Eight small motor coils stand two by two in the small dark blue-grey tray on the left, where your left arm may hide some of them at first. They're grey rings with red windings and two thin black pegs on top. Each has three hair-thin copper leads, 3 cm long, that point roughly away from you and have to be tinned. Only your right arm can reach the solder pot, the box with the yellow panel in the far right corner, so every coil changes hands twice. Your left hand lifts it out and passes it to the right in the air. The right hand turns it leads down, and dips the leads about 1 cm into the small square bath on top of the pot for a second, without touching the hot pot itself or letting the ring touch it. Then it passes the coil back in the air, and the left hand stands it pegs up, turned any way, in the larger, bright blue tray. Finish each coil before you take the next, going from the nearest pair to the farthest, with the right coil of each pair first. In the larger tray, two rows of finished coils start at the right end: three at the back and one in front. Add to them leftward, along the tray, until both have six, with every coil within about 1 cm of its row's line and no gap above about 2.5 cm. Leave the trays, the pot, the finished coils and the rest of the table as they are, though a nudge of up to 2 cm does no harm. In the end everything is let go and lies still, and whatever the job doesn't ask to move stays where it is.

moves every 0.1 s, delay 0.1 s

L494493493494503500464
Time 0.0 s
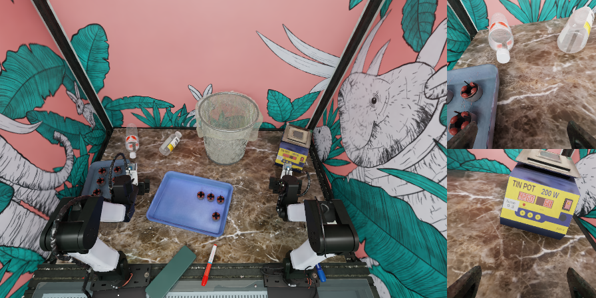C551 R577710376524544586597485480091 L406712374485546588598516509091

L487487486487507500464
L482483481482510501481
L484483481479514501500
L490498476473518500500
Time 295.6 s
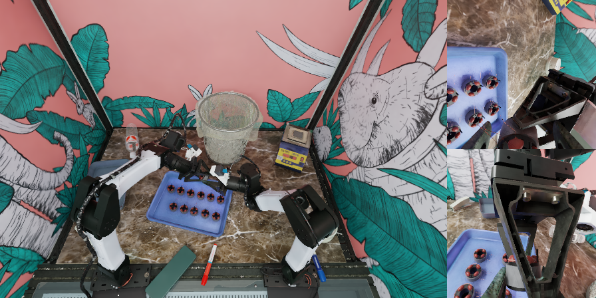C551 R485686358405515528525484595035 L488685358579561496561421492065

R528516499 L500498497
R535508504501507505490 L500497497
R540501506499512509490 L500497498
R534494506499512510490 L500497498
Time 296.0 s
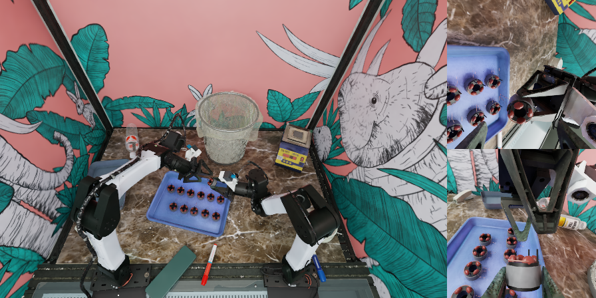C551 R493693356406517528527487596035 L488686358578562496562422493070

R535486510498514512490 L501497499
R538479514498516513490 L501496500
R534480513498515512490 L501496500
R538477516498517512490 L501496500
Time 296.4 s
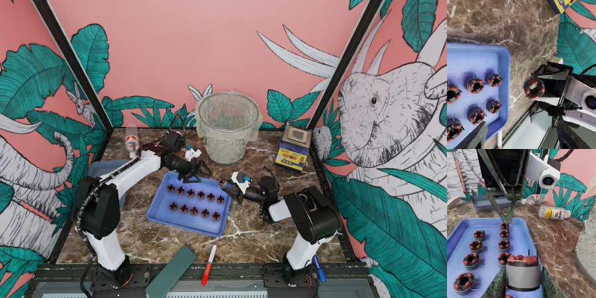C551 R506695357409512541541498591035 L488686357578563495562422494070

R540472517498519513490 L501496500
R536473516499517512490 L501496500
R539473519498519512490 L501496500
R541474520497520513490 L502497500
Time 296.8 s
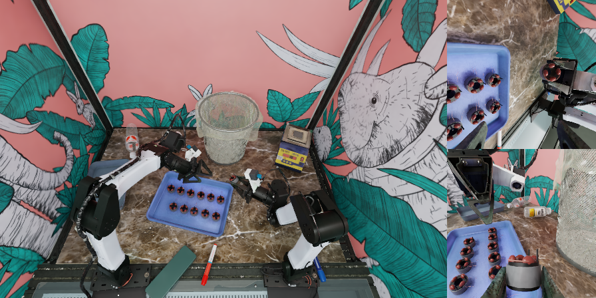C551 R516692360415507553553507584035 L488686357578563495562422494070

R537477518497518511490 L501498500
R540476520497519512490
R541476521496520512490
R537479519497518511490
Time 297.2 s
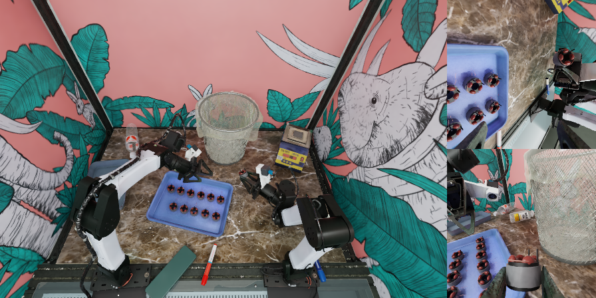C551 R526688365424503565564518574035 L488685357578562495562422493070

R540480521495519512490
R542483522493520512490
R538484521494518511490
R541480524494520511490
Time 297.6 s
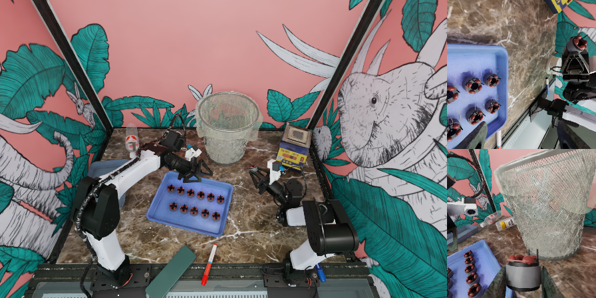C551 R536685369435501576573528562035 L488685357578562495562421493070

R542479528494521512490
R539479526496519511490
R542478528496520511490
R543479529495521512490
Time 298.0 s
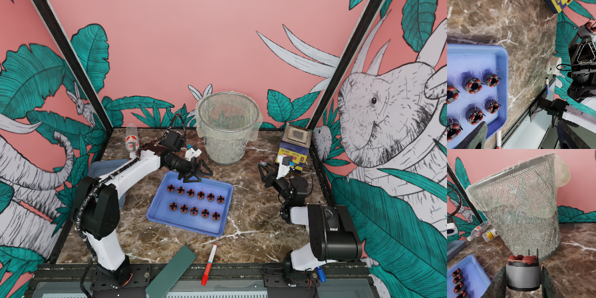C551 R546682375447503585578540548035 L488685357578562495562421493070

R540478526496519510490
R542476528496521511490
R544477529495521511490
R540479526496520510490
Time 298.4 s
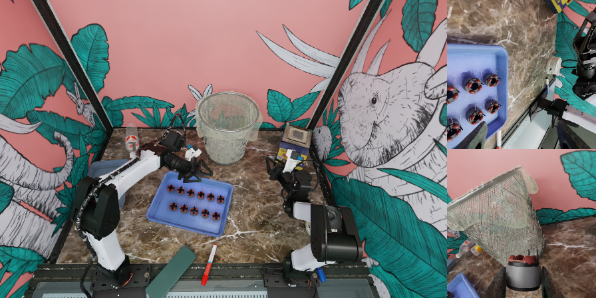C551 R555680382460506591581550532035 L488685357578562495562421493070

R542479528496521510490
R543481529495522511490
R540482527496520510490
R542484530495521510490
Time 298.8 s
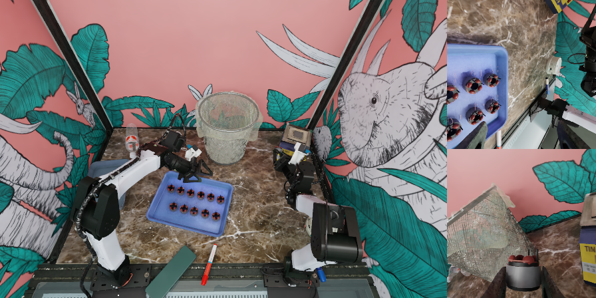C551 R564676390474510596579559516035 L488685357578562495562421493070

R544490531493522511490
R540492528494520510490
R542491529494521510490
R543491531494522511490
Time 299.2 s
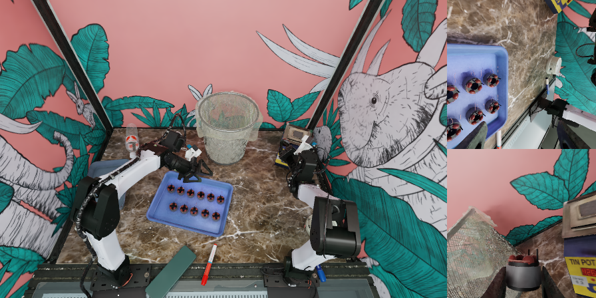C551 R572675398488516598575566499035 L488685357578562495562421493070

R539491528495520509490
R540491530495522509490
R541493530494523510490
R537493528495521509490
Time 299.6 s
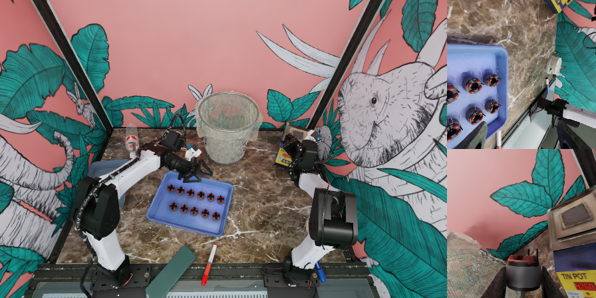C551 R580675408501523597567572482035 L488685357578562495562421493070

R537494529495522509490
R538497530494523510490
R535497527495521508490
R535500528495521509490
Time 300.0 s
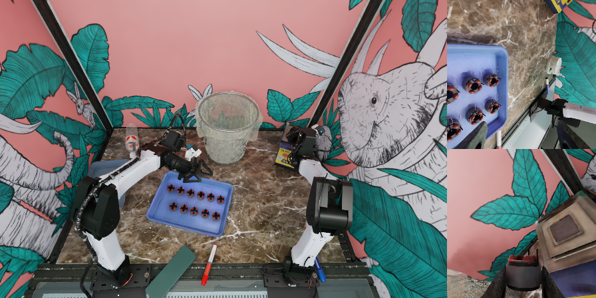C551 R588676418515532594557575466035 L488685357578562495562421493070

R534504528494522509490
R531502526495521508490
R530508524494522508490
R527512521494521508490
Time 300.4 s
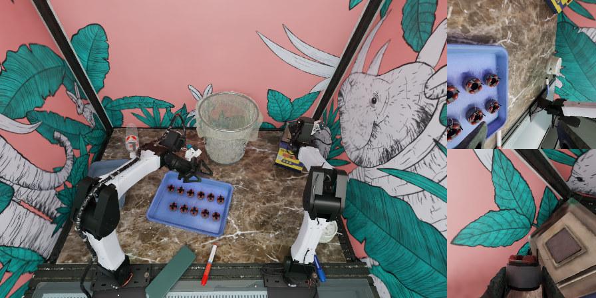C551 R594679428526540588544576452035 L488685357578562495562421493070

R524512521494520508490
R518508512496516505490
R513508503498512502490
R510507498500509500490
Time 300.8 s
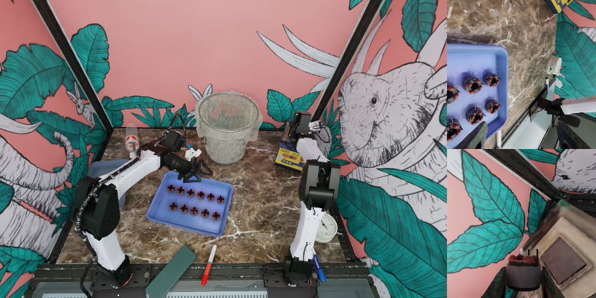C551 R598685435533549581531575442035 L488685357578562495562421493070

R510506499502507498490
R509509500502506498490
R509510500502505498490
R509507502503505498490
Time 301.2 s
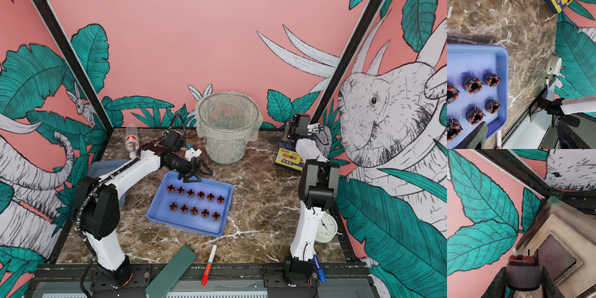C551 R599688433534551579528574440035 L488685357578562495562421493070

R509504503504505497490
R509502503504505497490
R509503503504505497490
R509500503504505497490
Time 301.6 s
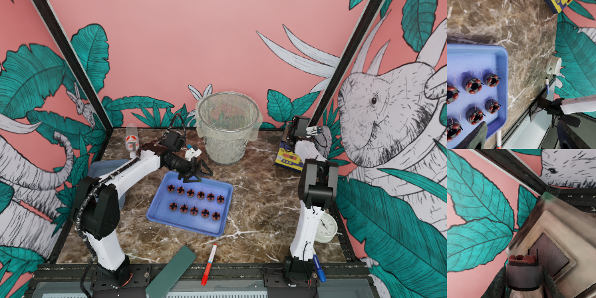C551 R599692433534551579528574439035 L488685357578562495562421493070

R509498503504505497490
R509495502504505497490
R509494502504505497490
R509495502504505497490
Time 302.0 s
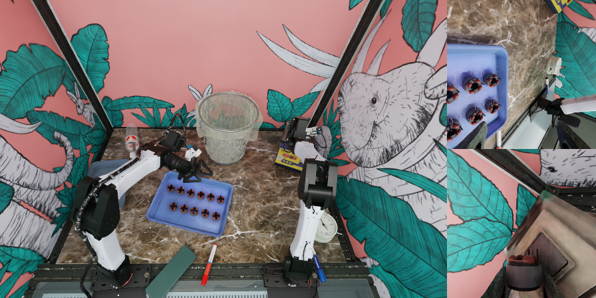C551 R599693434535551579528574440035 L488685357578562495562421493070

R508495502503505498490
R506497501502503499490
R503499500
R501498500
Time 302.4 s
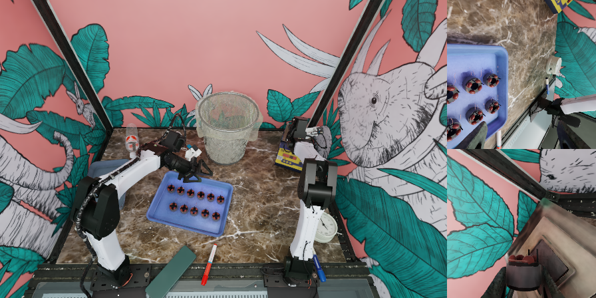C551 R600692434539548579528575440035 L488685357578562495562421493070

hold
hold
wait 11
R500482500
R500464500
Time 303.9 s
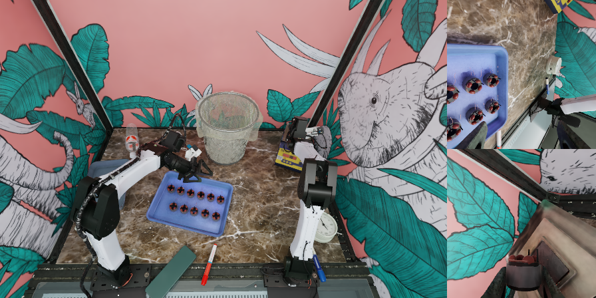C551 R601692434539548579527576441035 L488685357578562495561421493070

R493453486503493496490
R487443473508487491490
R481449461509482488490
R478450463513480487490
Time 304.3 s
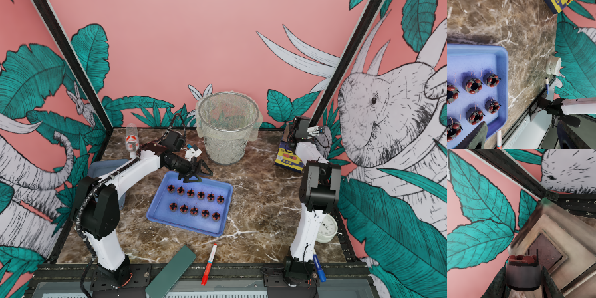C551 R598687428535549580532573440035 L488685357578562495561421493070

R481453476514482488490
R479460477514482488490
R477464476515482487490
R478467476514483488490
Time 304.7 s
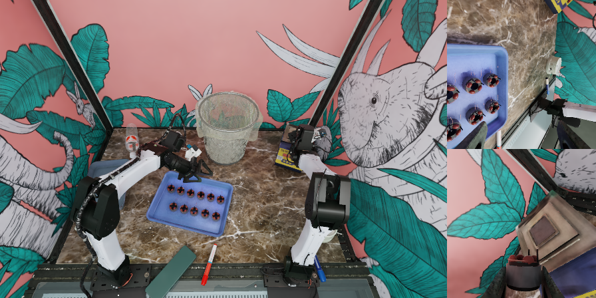C551 R592682416524542588547574452035 L488685357578562495561421493070

R475466475515482487490
R473464475516481487490
R474467476515483488490
R472470476515482487490
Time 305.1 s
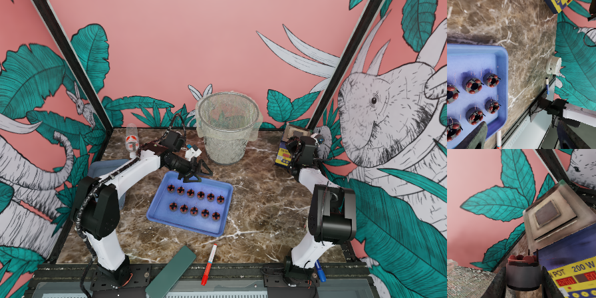C551 R585681406513535593560572465035 L488685357578562495561421493070

R469472476516481487490
R471475477515483488490
R468477477515482488490
R464476477516481487490
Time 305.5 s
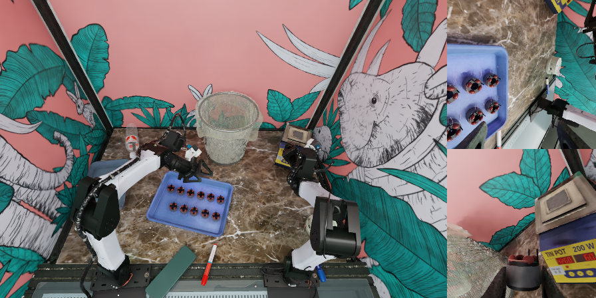C551 R578681397501528596570569480035 L488685357578562495561421493070

R465477478515482488490
R462479477515481487490
R461480477516481487490
R464482478515482488490
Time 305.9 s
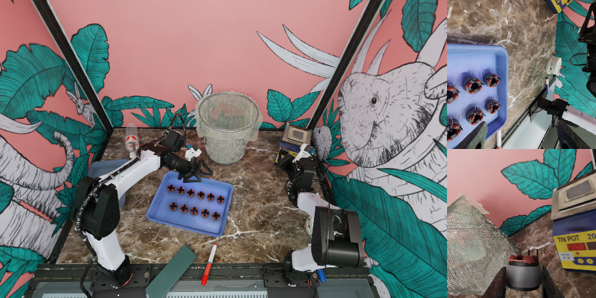C551 R569681389487521597577564496035 L488685357578562495561421493070

R462484478514481488490
R461485477515481488490
R463485478515482489490
R461488478515482488490
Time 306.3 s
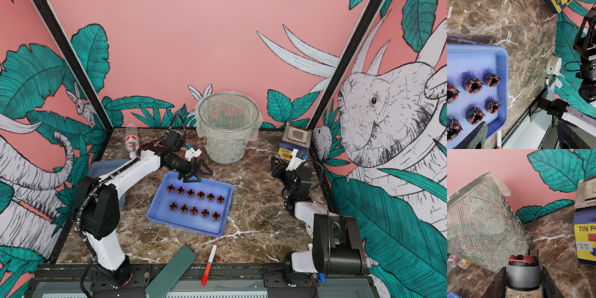C551 R559683381473516595581556514035 L488685357578562495561421493070

R460488478515481488490
R463488479514483489490
R462489479515482489490
R460491478515482488490
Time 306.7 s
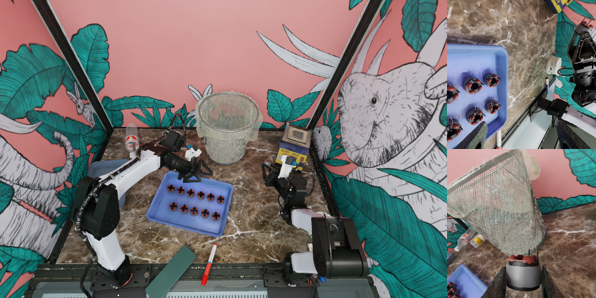C551 R548685375458513590582548531035 L488685357578562495561421493070

R463492480514483489490
R461496480513483489490
R461498481513482489490
R463500483512484490490
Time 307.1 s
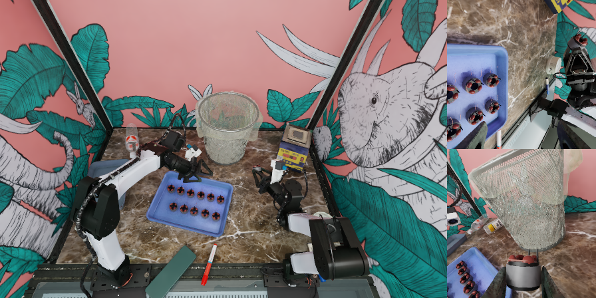C551 R537685368445509583579537548035 L488685357578562495561421493070

R462503483511483490490
R460504483512483489490
R463503484511484490490
R461504484511483490490
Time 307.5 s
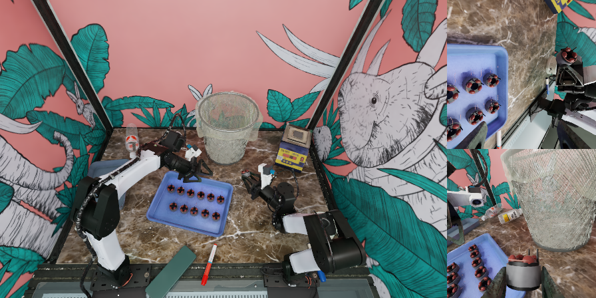C551 R526688363433509573573526563035 L488685357578562495561421493070

R460504485511483490490
R462503488511484491490
R460500491512484491490
R460494495513484492490
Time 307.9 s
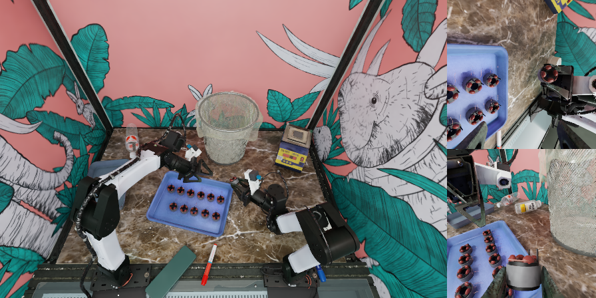C551 R514693357423513562563516576035 L488685357578562495561421493070

R461493496512485492490
R472494497509489494490
R477498498506490494490
R479501499504491495490
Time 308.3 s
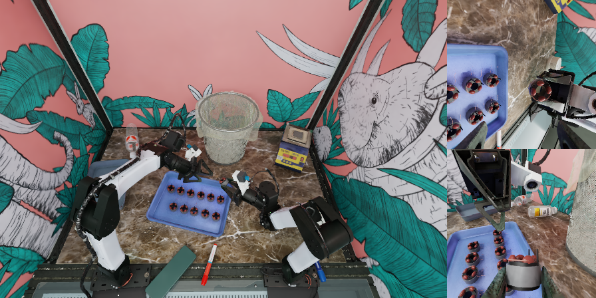C551 R504691356416512553554504584035 L488685357578562495561421493070

R477501500504491495490
R479501499503491495490
R482500499503492496490
R484500500502493496490
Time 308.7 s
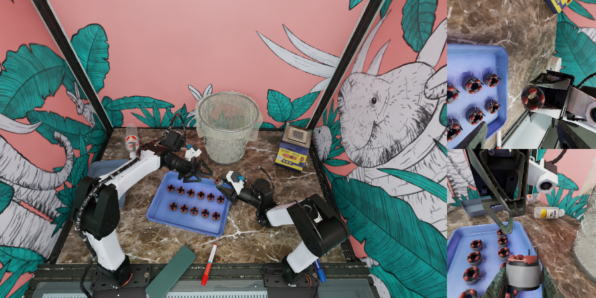C551 R499691355413514548548499588035 L488685357578562495561421493070

R484501499502494497490
R484501499501494497490
R485501499501494497490
R488500500501495497490
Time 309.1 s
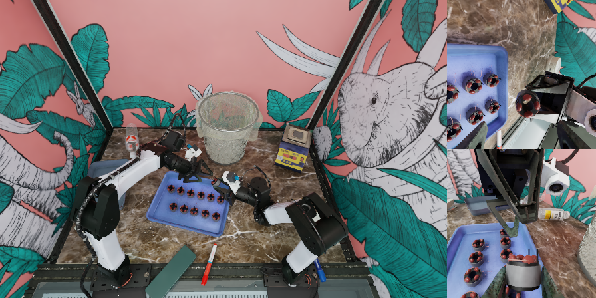C551 R497691355412515545545497589035 L488685357578562495561421493070

R491499500501495498490
R493500500501496499490
R494499500500496499490
R494499500500497500490
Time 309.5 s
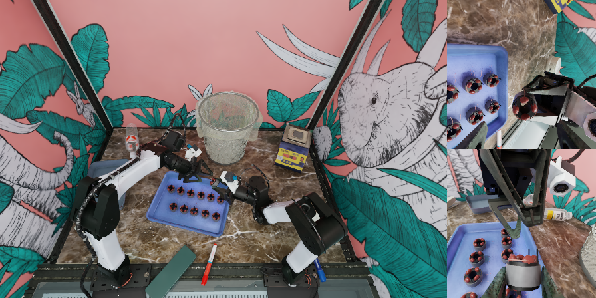C551 R495692355411517543543495590035 L488685357578562495561421493070

R494498500501497500490
R495498500
R496499500
R498499499
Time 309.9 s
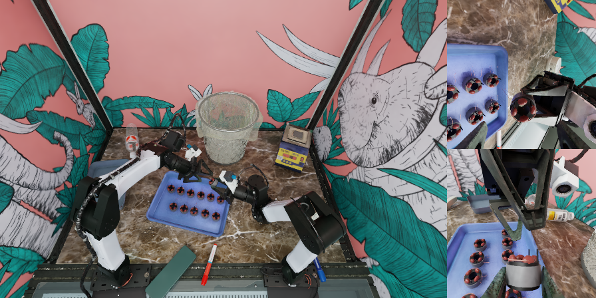C551 R494692355411517542542495591035 L488685357578562495561421493070

hold
hold
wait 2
R489493504
R478485508
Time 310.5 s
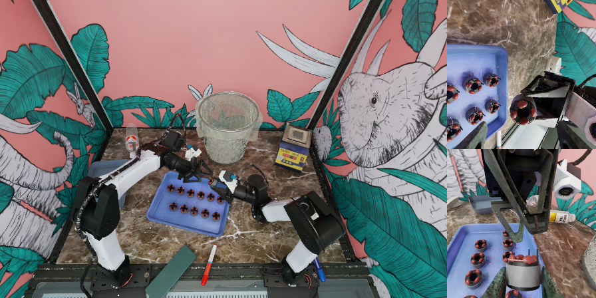C551 R493691355410516541540494591035 L488685357578562495561421493070

R476481511
R482485512
R495497510497504498490
R501504507496504498490
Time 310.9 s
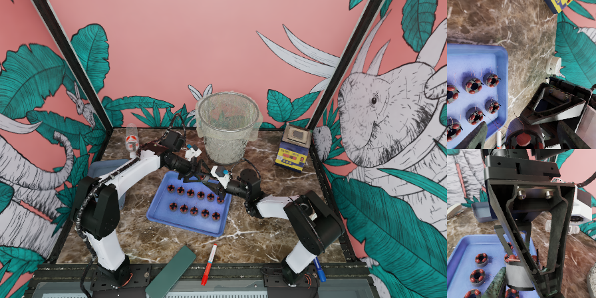C551 R485685357409515538538492592035 L488685357578562495561421493070

R502504505497504499490
R502501505499503500490
R502499505499503500490
R502499504
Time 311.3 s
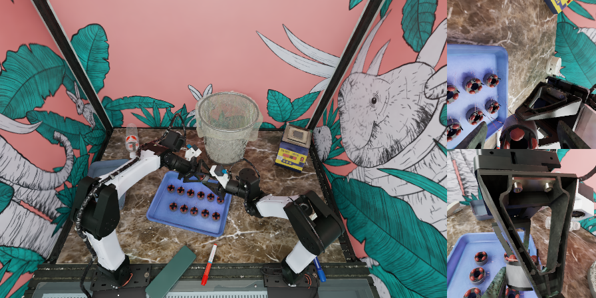C551 R485686357409517539538494592035 L488685357578562495561421493070

R501498504
R501497503
R501497502
R500497501
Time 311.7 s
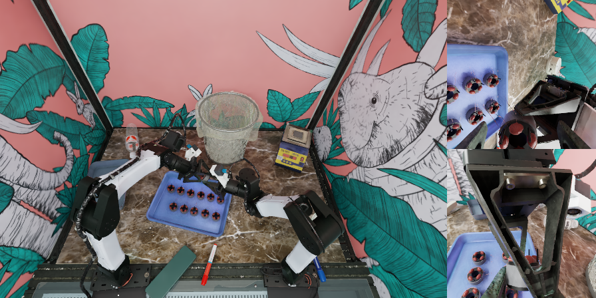C551 R486686358410518540540494591035 L488685357578562495561421493070

R500498500
hold
hold
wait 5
L500500500500500500460
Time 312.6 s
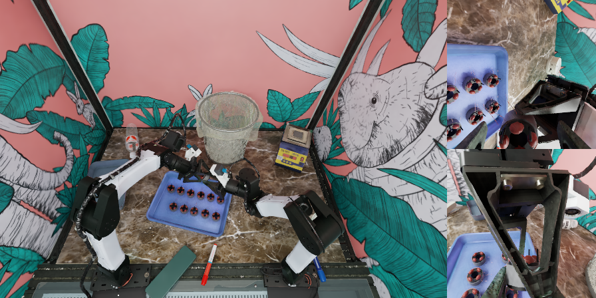C551 R486686358411518541541495591035 L488685357578562495561421493070

L500500500500500500460
L500500500500500500471
L501499500500500499487
L501499500500500499488
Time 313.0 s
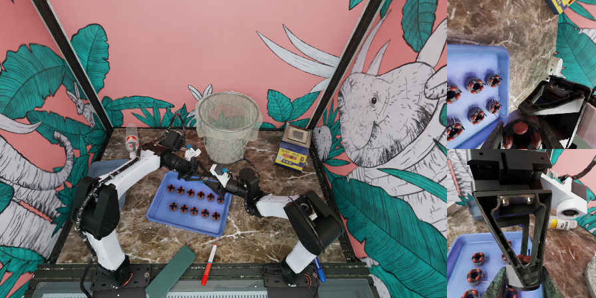C551 R486686358411517541541495591035 L488685358578562496562422493035

L501499500500500499488
R500500499500500500520
R500500499500500500520
R500500499500500500515
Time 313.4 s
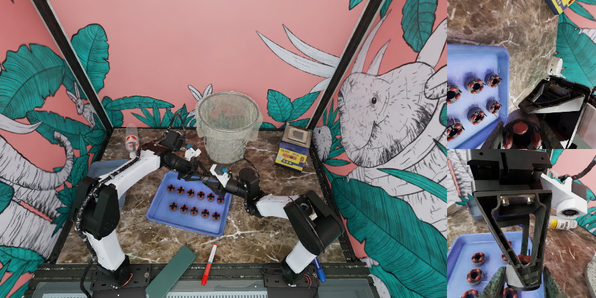C551 R486686358411517541541495591046 L488685358578562496562422493035

hold
hold
hold
R505504498500500500526 L497498499
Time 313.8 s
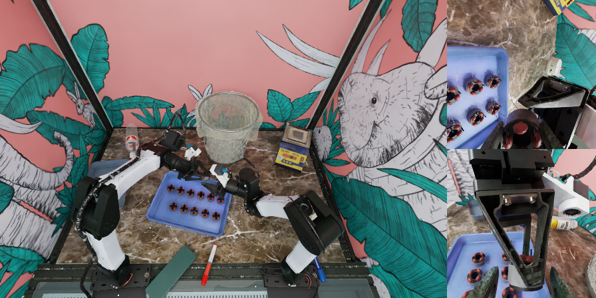C551 R486686358410517541541495591054 L488685358578562496562422493035

R509507497500500500526 L495496501
R514511494500500500514 L492494502
R518517491 L489492502
R530515493500503500500 L481493501504504504490
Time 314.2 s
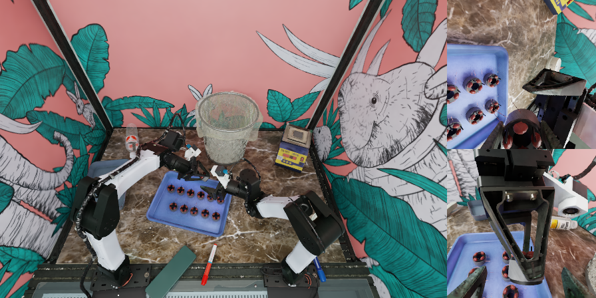C551 R487687357410517541541494591079 L487685358579562495561421494035

R540509495500506500500 L475495498508508507490
R545504497501508500500 L471497495510511509490
R545496499501509500500 L468504492511512512490
R544496500500509500500 L465510490512512514490
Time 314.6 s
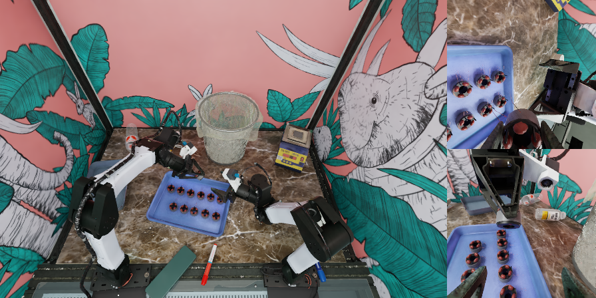C551 R499688357414516548548495588079 L481683358577564494563424486035

R543498500499509499500 L464512489512512515490
R543501501496509498500 L463512488513513516490
R542503502494508497500 L463513487513513516490
R540504502493508497500 L463515486512513516490
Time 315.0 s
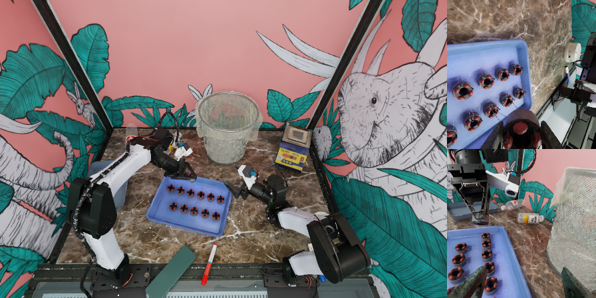C551 R513680359420510559558491581079 L473686356569572494568432472035

R539505502492508497500 L462519485511513517490
R537504503491508497500 L462520485511513517490
R537503504491508497500 L462520486511513517490
R524506503492505498500 L459522485513515519490
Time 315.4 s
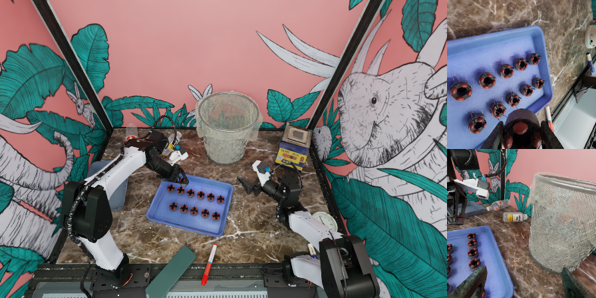C551 R526675361427511568567491573079 L465690353560580495571444457035

R511509501493501498500 L455526485515516520490
R502514500493499498500 L453530485516518522490
R500513499494498498500 L453532488518518522490
R500510500496499499500 L456534492519519523490
